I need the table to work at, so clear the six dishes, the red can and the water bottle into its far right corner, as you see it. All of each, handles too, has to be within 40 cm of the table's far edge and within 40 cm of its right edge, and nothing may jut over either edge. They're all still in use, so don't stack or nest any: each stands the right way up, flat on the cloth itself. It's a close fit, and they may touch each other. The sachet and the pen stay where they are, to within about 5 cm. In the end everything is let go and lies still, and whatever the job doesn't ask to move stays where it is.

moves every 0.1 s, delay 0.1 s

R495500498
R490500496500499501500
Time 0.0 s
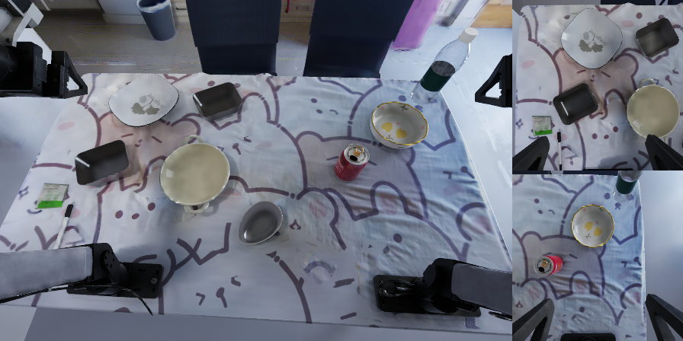C563 R598576321507588548600495495092 L416579333504588548600499494092

R476500489499498504500
R465499483499498506500
R449503473497500509500
R439509465494502512500
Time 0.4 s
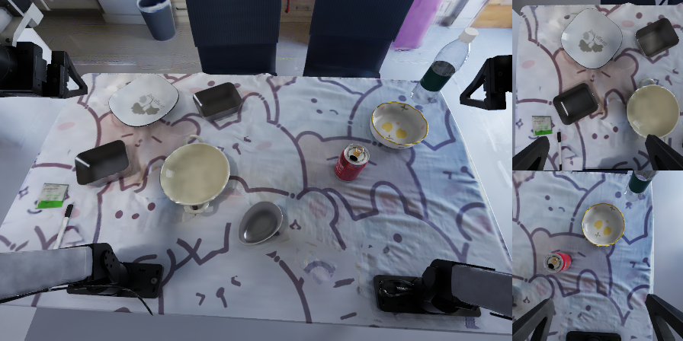C563 R590577320502588548600498500092 L416579333504588548600499494092

R436523461490508515500
R440533461487514516500
R445541464486520515500
R448541472487525514500
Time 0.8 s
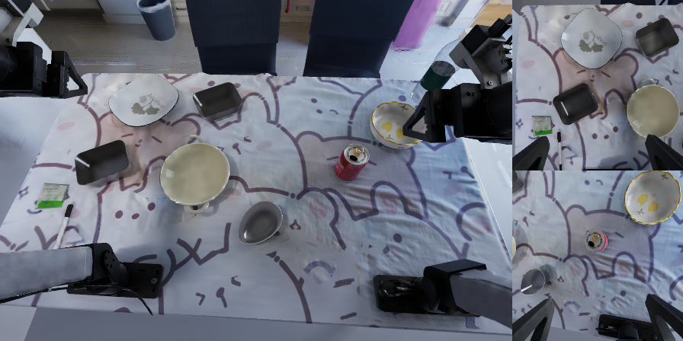C563 R567585309487592537599513503092 L416579333504588548600499494092

R449541478489529512500
R449541482490533512500
R449541484492535511500
R448540486492536510500
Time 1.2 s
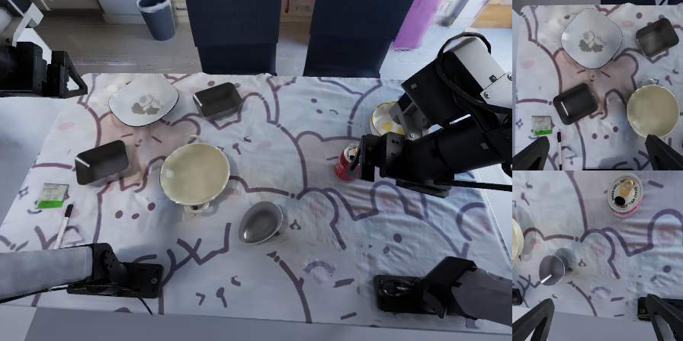C563 R548601298483596523596521484092 L416579333504588548600499494092

R446541488493535509500
R443542488493535507500
R445539489495531506500
R447535490497528506500
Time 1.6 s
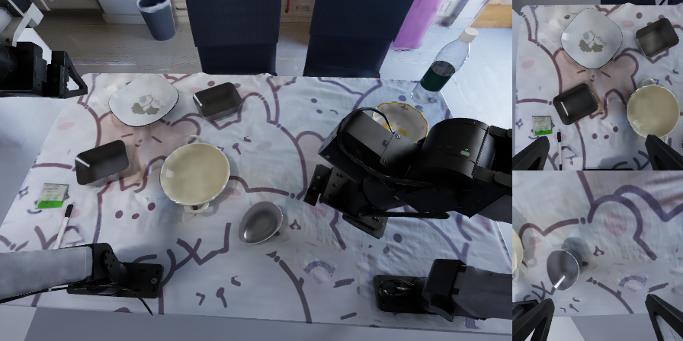C563 R530616289482597516588523458092 L416579333504588548600499494092

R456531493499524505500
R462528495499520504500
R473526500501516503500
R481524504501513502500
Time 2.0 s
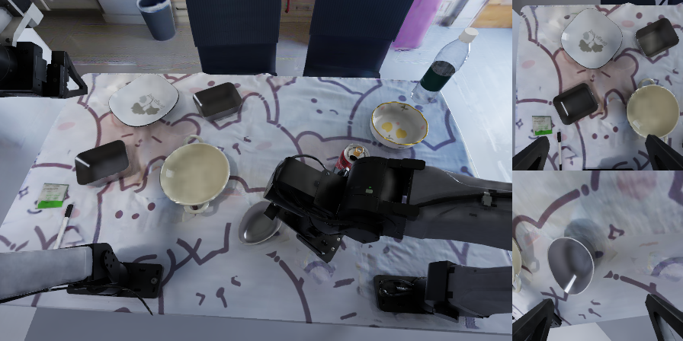C563 R515627285481597513578523442092 L416579333504588548600499494092

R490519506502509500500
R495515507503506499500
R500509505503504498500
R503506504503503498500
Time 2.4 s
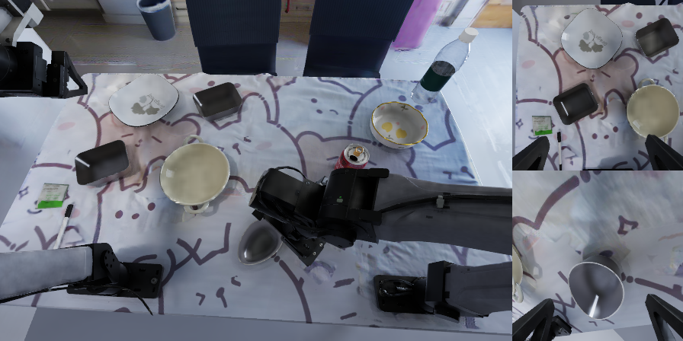C563 R510632285479597514573525436092 L416579333504588548600499494092

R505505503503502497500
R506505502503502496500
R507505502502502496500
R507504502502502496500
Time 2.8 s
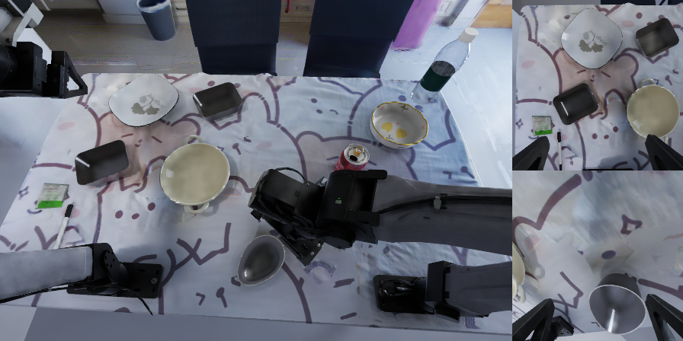C563 R510632286478596515572526436092 L416579333504588548600499494092

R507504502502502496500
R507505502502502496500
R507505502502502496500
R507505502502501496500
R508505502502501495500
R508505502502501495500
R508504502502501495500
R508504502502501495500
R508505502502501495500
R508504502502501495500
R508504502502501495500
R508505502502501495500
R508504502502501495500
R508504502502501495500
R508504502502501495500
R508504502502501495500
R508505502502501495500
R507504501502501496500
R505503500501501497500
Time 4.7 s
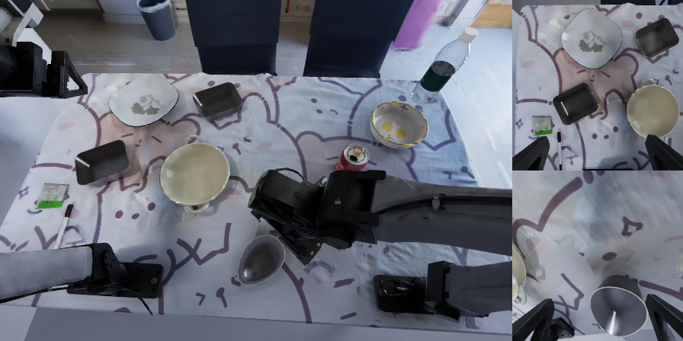C563 R510633286479596516572527436092 L416579333504588548600499494092

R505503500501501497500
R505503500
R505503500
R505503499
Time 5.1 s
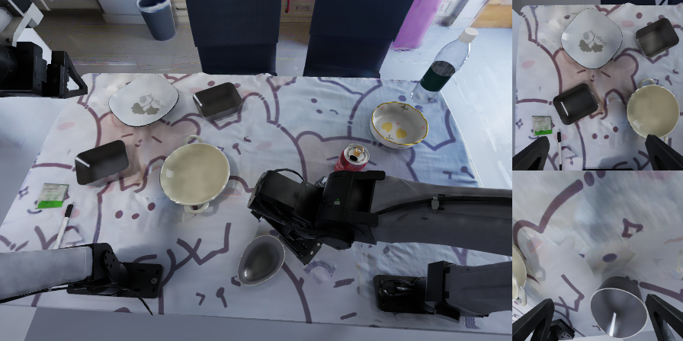C563 R510633286479596517572527436092 L416579333504588548600499494092

R505503499
R505503495500499498500
R506503491500498498500
R507503481500494498500
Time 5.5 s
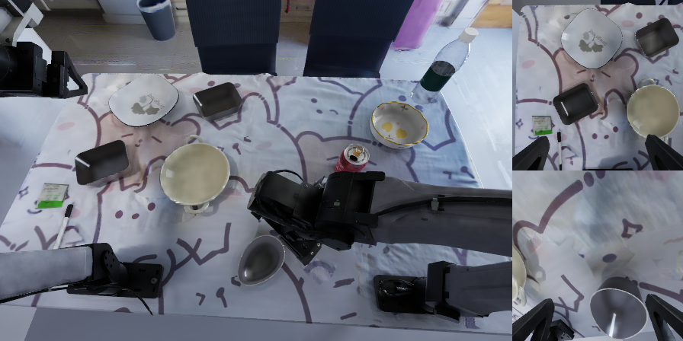C563 R510633286480596517572527436092 L416579333504588548600499494092

R507500474500491499500
R508497469500489500500
R507493469501488501500
R507493473501489501500
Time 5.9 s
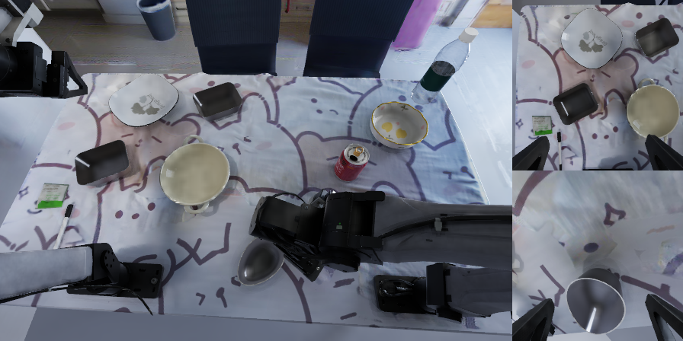C563 R511635279481597515578524442092 L416579333504588548600499494092

R507495477500490501500
R508497485500493500500
R507496489500495500500
R505495493500496500500
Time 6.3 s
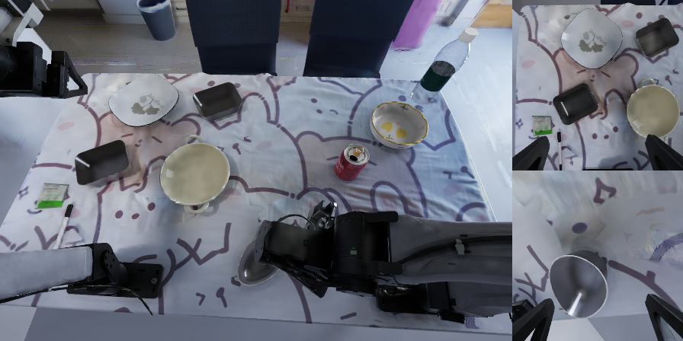C563 R512635271479597513583525450092 L416579333504588548600499494092

R504495496500497500500
R505496498
R505496498
R505495498
R505495498
R505496498
R505496498
R505495498
R505495498
R505496498
R505495498
R505496498
R505496498
R505495498
R505496498
R505495498
R505496498
R505496498
R505495498
R505495498
R505495498
R505495498
R505495498
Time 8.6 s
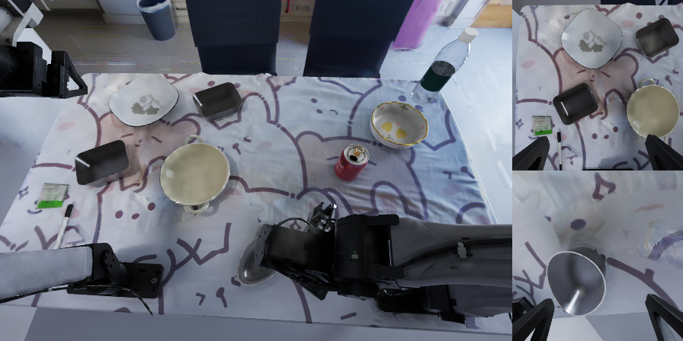C563 R512635270478597513583525451092 L416579333504588548600499494092

R505497498
R504499498
R503501498
R502501498
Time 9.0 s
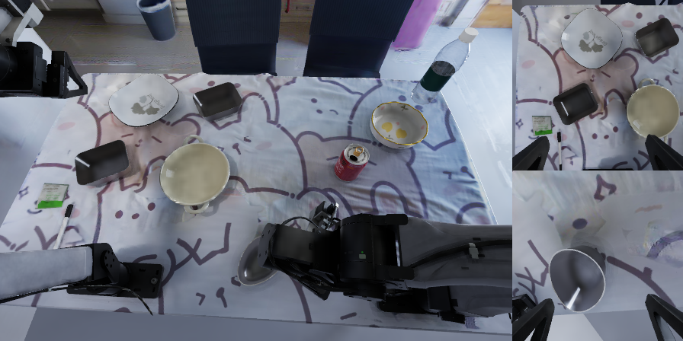C563 R513633270478597513584526452092 L416579333504588548600499494092

R502501499
R501501498
R501501499500499500460
R501501499500499500460
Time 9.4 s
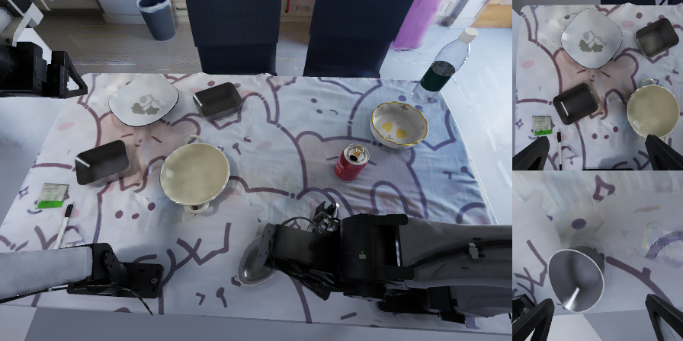C563 R513634270478597513584526452083 L416579333504588548600499494092

R501501499500500500470
R500500499500500500490
R499499499500500500495
hold
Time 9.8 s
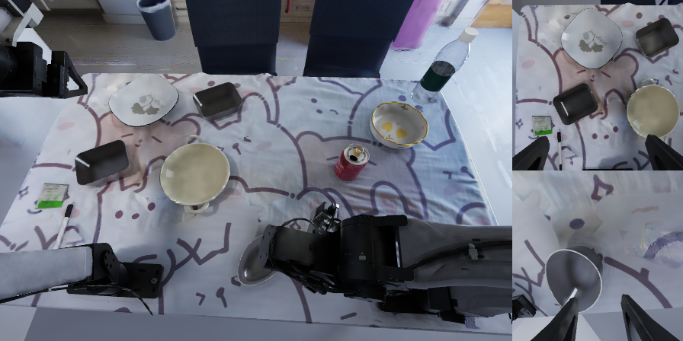C563 R513634269478597513585525453044 L416579333504588548600499494092

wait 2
R495506502500500501500
R491513503
R491526505499501500500
R492538506499501497500
R491536506
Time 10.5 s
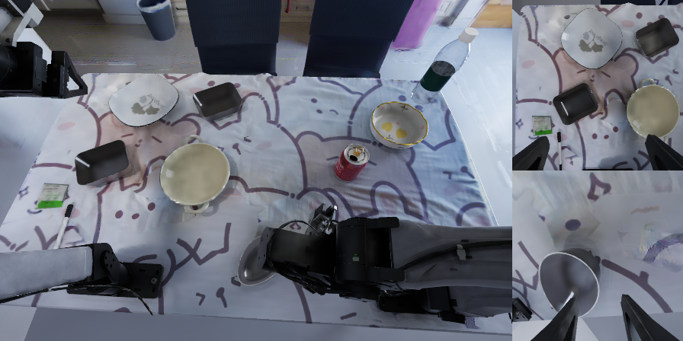C563 R514638269481597512585523453044 L416579333504588548600499494092

R488528505
R486516506500501505500
R486511506500501506500
R488507505500501506500
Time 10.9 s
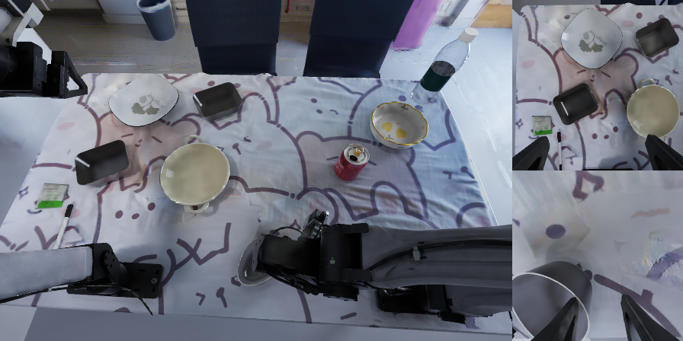C563 R513646269483598512586521453044 L416579333504588548600499494092

R490505505500500505500
R492504505500500503500
R493504504
R494504504
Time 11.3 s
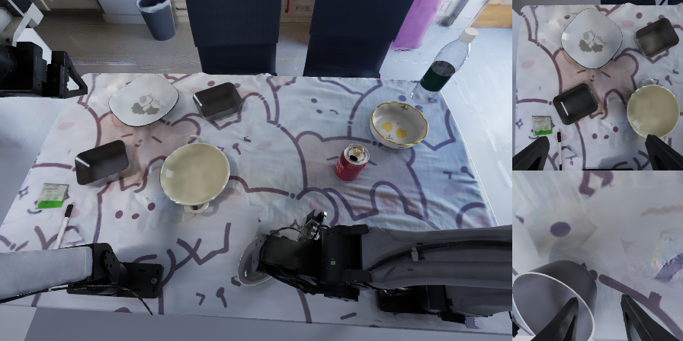C563 R512646270480597513586523454044 L416579333504588548600499494092

R494504504
R494504504
R494504504
R494504504
R495503504
R497502502
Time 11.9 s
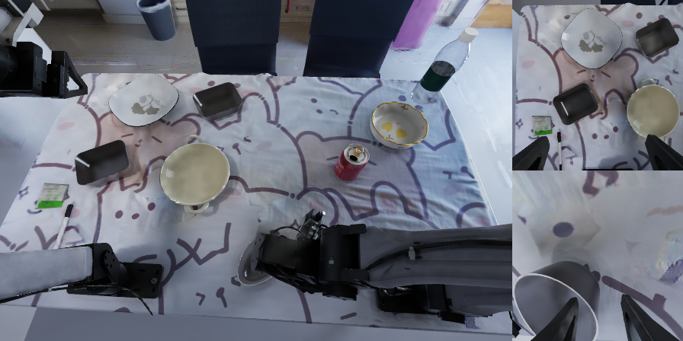C563 R511647270480597513585524454044 L416579333504588548600499494092

R498501501
hold
hold
hold
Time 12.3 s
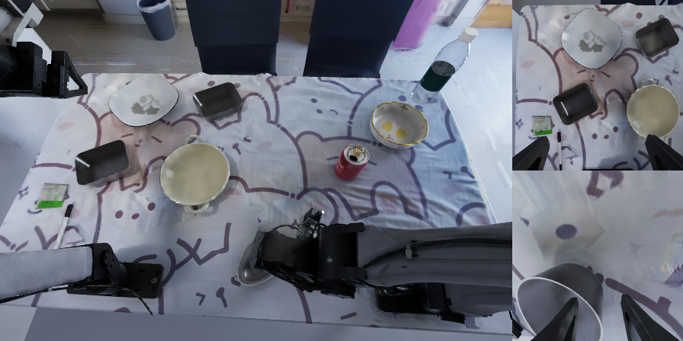C563 R510647271479597513585525454044 L416579333504588548600499494092

hold
R500501499499501500460
R500501499499500500460
R500500499499500500479
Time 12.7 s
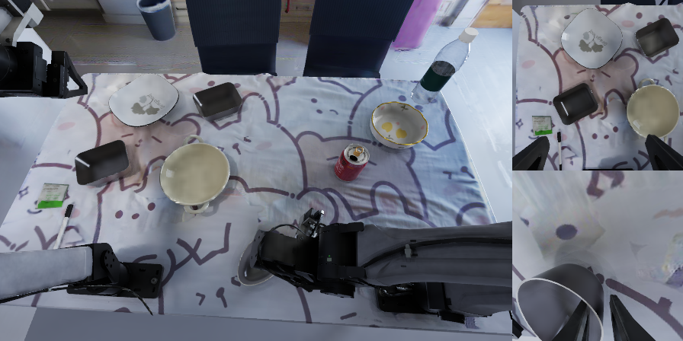C563 R510647271479597513585525454013 L416579333504588548600499494092

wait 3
R500491499500500501497
R499483500
R499461500500501504497
R500441501501501506497
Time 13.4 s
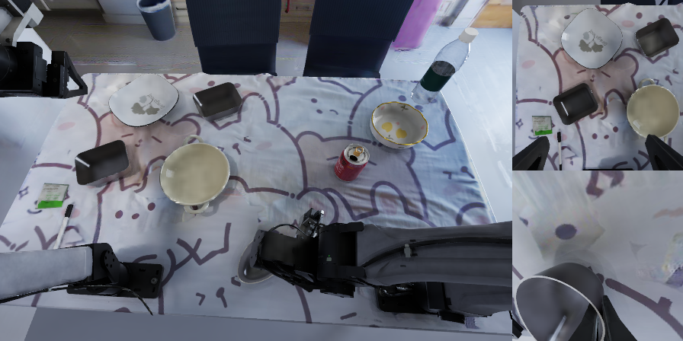C563 R510646271479597512585524454004 L416579333504588548600499494092

R513431506501502507497
R530435510500504505497
R552443514499506500497
R563446515499507497497
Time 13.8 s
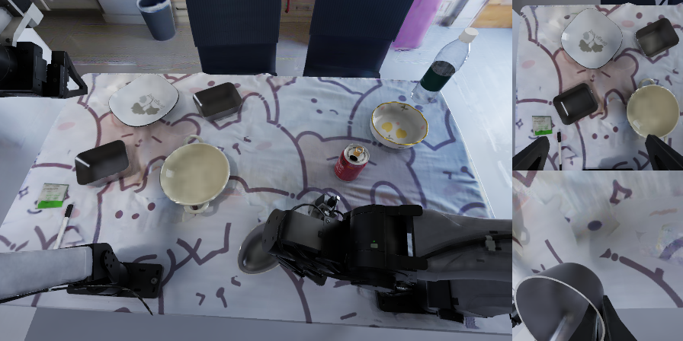C563 R513628274471595514581532451004 L416579333504588548600499494092

R568447516499508497497
R571450516500508497497
R576461515500508496497
R577469514499507495497
